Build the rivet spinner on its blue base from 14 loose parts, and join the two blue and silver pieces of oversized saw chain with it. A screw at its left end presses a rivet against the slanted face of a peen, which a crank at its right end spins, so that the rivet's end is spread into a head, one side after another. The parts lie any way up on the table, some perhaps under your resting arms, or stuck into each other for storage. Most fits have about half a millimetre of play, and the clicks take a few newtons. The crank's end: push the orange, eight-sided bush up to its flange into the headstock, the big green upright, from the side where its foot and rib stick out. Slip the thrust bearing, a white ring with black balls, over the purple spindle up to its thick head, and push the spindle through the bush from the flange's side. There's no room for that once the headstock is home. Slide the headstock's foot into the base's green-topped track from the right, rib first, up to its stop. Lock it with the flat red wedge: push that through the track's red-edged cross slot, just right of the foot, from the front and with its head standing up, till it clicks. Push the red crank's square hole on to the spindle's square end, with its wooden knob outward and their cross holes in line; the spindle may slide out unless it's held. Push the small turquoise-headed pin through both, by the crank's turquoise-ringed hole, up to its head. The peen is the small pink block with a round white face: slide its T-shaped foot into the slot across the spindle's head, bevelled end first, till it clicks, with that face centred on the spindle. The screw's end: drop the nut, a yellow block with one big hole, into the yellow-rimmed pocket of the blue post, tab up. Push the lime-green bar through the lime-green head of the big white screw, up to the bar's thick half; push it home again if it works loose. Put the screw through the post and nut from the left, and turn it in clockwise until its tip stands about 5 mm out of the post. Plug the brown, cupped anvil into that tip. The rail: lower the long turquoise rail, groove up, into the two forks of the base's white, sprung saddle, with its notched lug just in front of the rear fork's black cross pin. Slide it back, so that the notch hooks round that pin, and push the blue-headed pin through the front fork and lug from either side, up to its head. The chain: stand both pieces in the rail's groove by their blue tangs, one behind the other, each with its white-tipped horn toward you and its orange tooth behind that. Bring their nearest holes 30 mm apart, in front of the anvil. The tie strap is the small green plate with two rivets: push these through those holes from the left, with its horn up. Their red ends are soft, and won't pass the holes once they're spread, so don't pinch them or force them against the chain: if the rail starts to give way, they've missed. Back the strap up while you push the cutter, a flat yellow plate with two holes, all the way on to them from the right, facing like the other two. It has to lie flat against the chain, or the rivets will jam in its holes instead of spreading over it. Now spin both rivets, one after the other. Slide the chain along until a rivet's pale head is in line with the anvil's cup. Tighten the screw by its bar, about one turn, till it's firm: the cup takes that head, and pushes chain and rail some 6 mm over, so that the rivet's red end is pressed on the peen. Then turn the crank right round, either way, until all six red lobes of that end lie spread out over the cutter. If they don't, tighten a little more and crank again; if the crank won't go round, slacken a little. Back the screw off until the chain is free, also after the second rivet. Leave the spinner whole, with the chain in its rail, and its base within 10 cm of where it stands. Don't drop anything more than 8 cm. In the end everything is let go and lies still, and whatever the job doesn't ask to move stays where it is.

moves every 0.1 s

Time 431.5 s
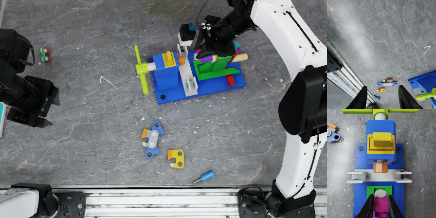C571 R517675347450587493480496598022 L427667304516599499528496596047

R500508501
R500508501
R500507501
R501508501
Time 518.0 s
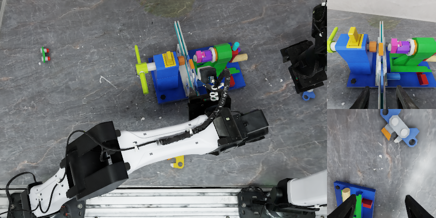C571 R581679335505598519528517406073 L517676324482551584598499521040

R529517507495529492500 L501504499
R529516506494528492500 L501503499
R529518504493528492500 L500503499
R529518502493528492500 L500504499
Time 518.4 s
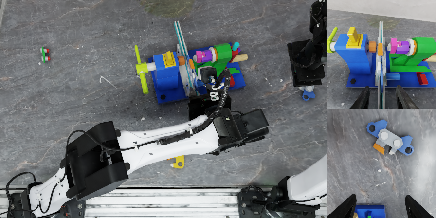C571 R587685340512599512503512401073 L517676324483551584598499521040

R528519500492528492500 L500504499
R526517497492527492500 L499504499
R524515496492524493500 L499503499
R521512493492520493500 L500503499
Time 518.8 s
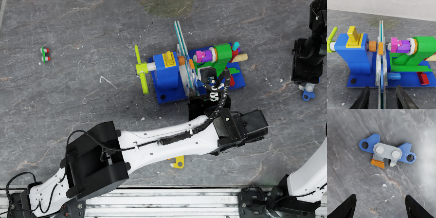C571 R593691343516599505479508403073 L517676324482551584598499521040

R516507491492514494500
R514506490492512494500
R512506490492510494500
R513507489492510494500
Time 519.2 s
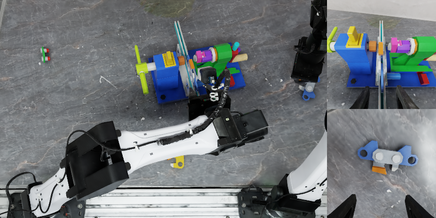C571 R596693344517599501468506406073 L517676324482551584598499521040

R513508489492510494500
R514508489492510494500
R514507489492509494500
R511505488492507495500
